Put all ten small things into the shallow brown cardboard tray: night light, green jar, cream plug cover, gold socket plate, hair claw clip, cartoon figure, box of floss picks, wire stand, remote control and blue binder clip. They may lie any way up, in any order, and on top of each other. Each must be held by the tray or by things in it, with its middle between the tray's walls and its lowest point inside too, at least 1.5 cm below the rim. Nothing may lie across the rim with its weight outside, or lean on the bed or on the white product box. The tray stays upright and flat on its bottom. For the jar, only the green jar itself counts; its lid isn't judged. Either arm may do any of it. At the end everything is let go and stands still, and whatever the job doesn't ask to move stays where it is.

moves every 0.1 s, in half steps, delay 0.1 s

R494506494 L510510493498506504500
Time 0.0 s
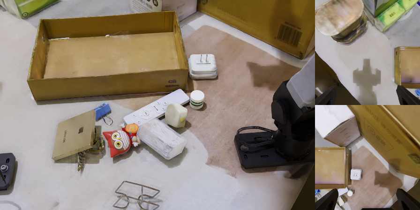C550 R540567410495589546600501509092 L386564395491587549599503513092

R491512489502498500500 L519518485498512506500
R482524473502494498500 L538534470493522510500
R474526460504490498500 L551536459495532514500
R480510465508492501500 L544522467499530514500
R482512461510492501500 L542522467501532516500
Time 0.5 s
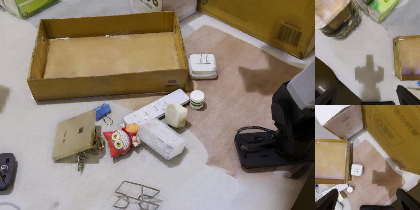C550 R536574404493591541599500516092 L393572389494590543600506500092

R481522457510492501500 L544530467499536516500
R481524457508492499500 L542532469497534514500
R479524457508492501495 L544532467499536514500
R477526456508492501495 L546534467499538514500
R480524461506494500500 L542532469499534512500
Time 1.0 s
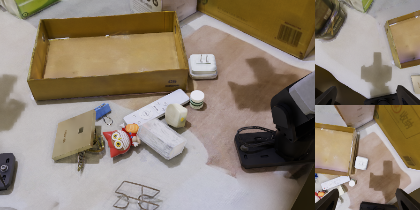C550 R530582394490591539596499527088 L403580382497591540597513477092

R479526459506494500500 L542532469499534510500
R477528456508494501500 L546534469499536510500
R478526461508494501500 L542532471499532510500
R479528459508494503495 L546532469501534508500
R476528460508494505495 L548536469501534508500
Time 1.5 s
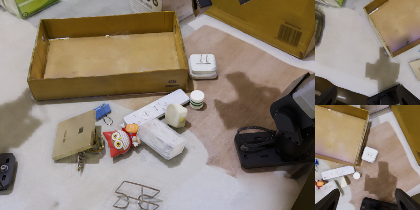C550 R524590384487592536593498537086 L413588375502593537588516455092

R478526465508494505500 L542532473502530506500
R474526462508494505500 L546534471502530506500
R470530460508494506500 L550536471504530504500
R474526464506496506500 L546534473504528502500
R474528462506496506500 L546534473502526500500
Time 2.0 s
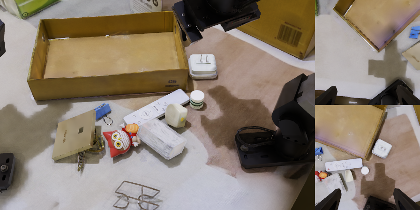C550 R518599372483593533588499548083 L424596368507594533571518432092

R470528460507496508500 L550534473504526500500
R470528462505494508500 L550532475504526500500
R470528462505496508500 L552534473502526498500
R466530462505496510500 L556534473504526496500
R466530462505494508500 L554534473504526496500
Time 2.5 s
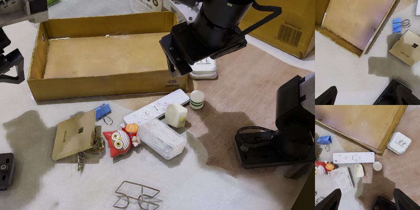C550 R511606362478593531583501556083 L435604361512595530554519418092

R464536462504494506500 L556536471502526494500
R461538459504494506500 L560536474502526494500
R464536462504494506500 L558534474502526494500
R468540460504494506500 L558540470502528496500
R470546460504492504500 L556546466500532496500
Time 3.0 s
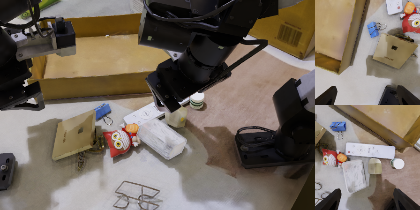C550 R505615352473593526577504564083 L446612354519595526534518408092

R476544464504494502500 L548544469500528498500
R482542475506494500500 L542544473500526498500
R487536483506498502500 L536540474500526498500
R491532489506498500500 L530540474500526500500
R494528494506498500500 L525534478500524500500
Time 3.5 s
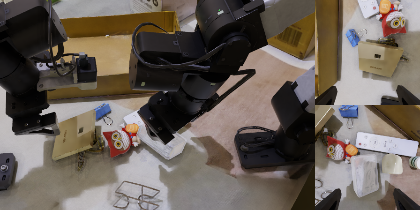C550 R502624344473593524572503569083 L452621348521595522517518403092

R496518498506500500500 L521524483500518498500
R500514502508500501500 L513522489500514498500
R502512506508502501500 L507520490500510500500
R505514508508502499500 L503522490498510502500
R507514508508502499500 L503522490498510502500
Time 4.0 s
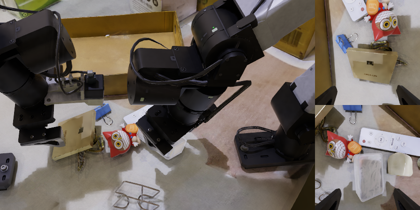C550 R501627343473593523571503570083 L454625346522595521511519402092

R507514508508502499500 L501524490498508502500
R507514508508502497500 L501524488498508502500
R505512510508502497500 L501520488498508502500
R505508510508502499500 L501514490498508500500
R505504510508502499500 L503508492498506500500
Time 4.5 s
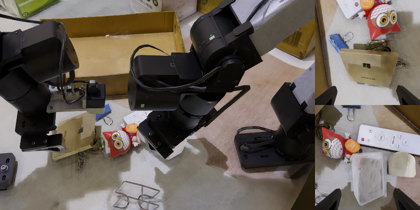C550 R501629343474594523571502570083 L454629346522595520509519402092

R505502510508502499500 L501506492498506500500
R505500510508502499500 L501504492498506500500
R505500510508502499500 L499506492498506502500
R505500508506502498500 L499504492
R506502506 L498504494
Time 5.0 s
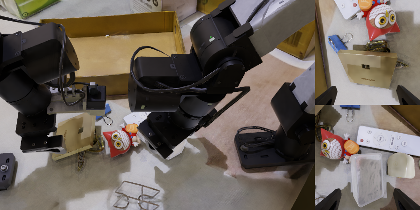C550 R501629343473593525571501570083 L454629345522595520508519402092

R506502504 L500502494
R506502502 L498502496
R506502500
R504502498
hold
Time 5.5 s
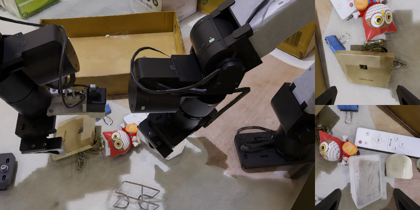C550 R502629344473593527572500570083 L454629345522596519506518402092

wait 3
R496506498500500502500 L504498500500500498500
R492512495498500504500 L508496499
R492518495 L514504501500500496500
R490520495 L518512503500500494500
R486518493498500506500 L516518505
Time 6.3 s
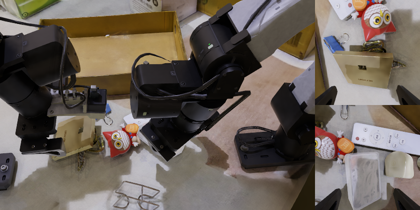C550 R503632344475593527572498570083 L455630344522596519506518402092

R486518493497500508500 L512522505
R487516491497502508500 L508518506500500496500
R487514491497502508500 L508514506
R486512493498502506500 L507508508
R486512495498502506500 L505506512502498498500
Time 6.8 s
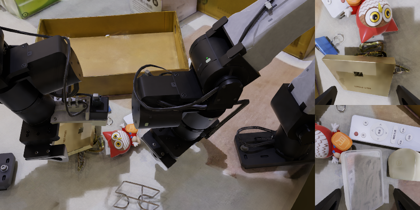C550 R503636343476593527572499570083 L455634344522596518504517402092

R486512495500500506500 L505504516
R488512495500500506500 L505504518
R488512497500500506500 L505502518
R488510499500502506500 L505502514
R488508499 L505502510498500498500
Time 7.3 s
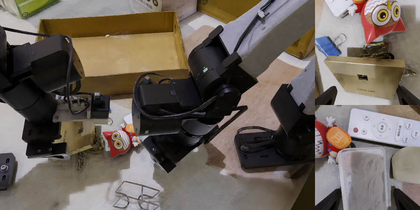C550 R503639343476593527572498570083 L455635346522596518505518402092

R488506499 L506504506496500496500
R490504499 L506506506494500496500
R490504499 L506508504492500495500
R490504499 L506510502492500497500
R490504499 L508510501490500497500
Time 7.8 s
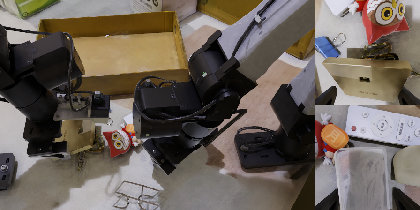C550 R503641343476593527572499569083 L455637347522596515505514401092

R490502499 L508510497488500495500
R492502499 L508510493486500495500
R492502499 L507510490480500495500
R494502500500500502500 L507512490474502494500
R494502500 L504512496476500496500
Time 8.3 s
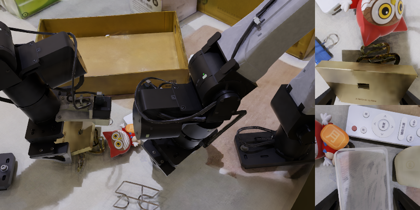C550 R503641343475593527572499569083 L455639345522597507505506400092

R494502500 L504508498480500497500
R494502500 L506502502490502497500
R494502500 L508498506
R496502500500500500495 L508496506500500496495
R496502500500500500495 L508496505500500498495
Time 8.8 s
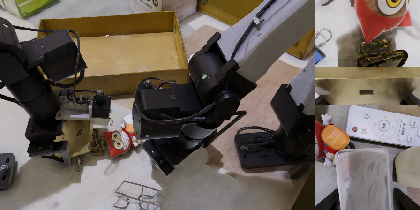C550 R503641343474593527572500569081 L454641345522598499505497400090

R498502500500500500490 L508496505500498498490
R498500500500500500490 L508496505500498498490
R500500500500498500490 L506496504500498498495
R502500502500498498490 L508496505500500498495
R502500502500498498490 L506496504500500498495
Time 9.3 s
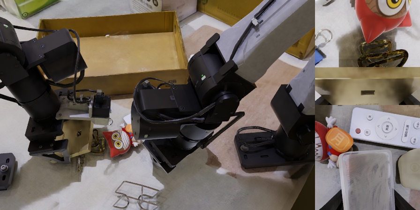C550 R502641342473593527572501569063 L454641345522597499505497400087

R502500502500500498490 L506496504500500498505
R502500500500500498490 L506496504
R502500500500498498495 L506496504
R502500500500500498495 L506498502
R518492505500498494495 L490480495496496506500
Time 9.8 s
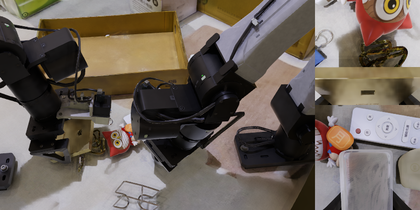C550 R502641342473593527572501569060 L455641346522597498506497400088

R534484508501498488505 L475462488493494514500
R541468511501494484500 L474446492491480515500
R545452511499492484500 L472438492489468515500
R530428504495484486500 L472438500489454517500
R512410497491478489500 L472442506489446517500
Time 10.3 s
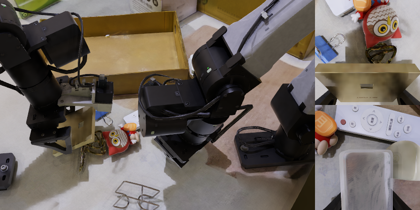C550 R508637345481594528570493571060 L456632347521598498515495401083

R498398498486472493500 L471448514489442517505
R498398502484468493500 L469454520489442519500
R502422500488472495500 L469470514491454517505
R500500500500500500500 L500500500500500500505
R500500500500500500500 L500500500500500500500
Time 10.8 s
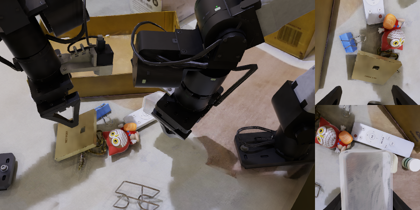C550 R506623346481596522560494579060 L457623352520598499540491409075

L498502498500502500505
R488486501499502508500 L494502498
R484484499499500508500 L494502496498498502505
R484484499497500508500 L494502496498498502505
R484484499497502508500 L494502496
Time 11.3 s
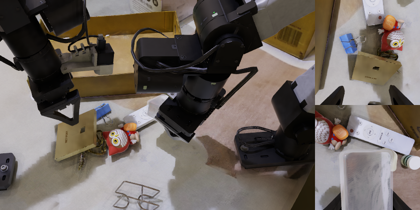C550 R508626346484596523561491579060 L457623352521598499539491408067

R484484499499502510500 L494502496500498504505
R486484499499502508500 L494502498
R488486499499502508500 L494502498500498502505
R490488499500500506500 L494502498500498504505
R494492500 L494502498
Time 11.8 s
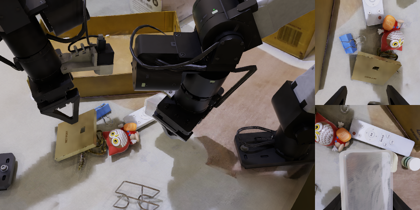C550 R507624346483596522561493579060 L457623352521598499539491408060

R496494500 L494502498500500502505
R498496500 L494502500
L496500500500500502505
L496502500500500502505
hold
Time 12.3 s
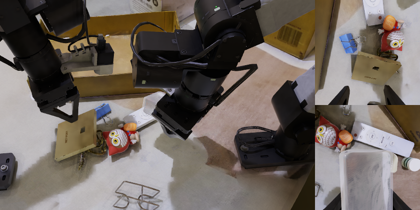C550 R506623346481596522561494579060 L457623352521598499539491409052

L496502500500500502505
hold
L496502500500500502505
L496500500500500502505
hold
